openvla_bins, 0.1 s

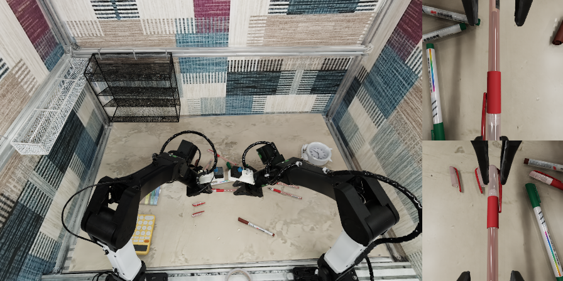R 96 181 869, -74 43 52, -2 -78 62, 31. L -10 184 876, 59 50 63, 2 77 -64, 13. Camera 880, -1 -63 -78

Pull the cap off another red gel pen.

128 128 128 128 128 128 83 128 128 128 128 128 128 0
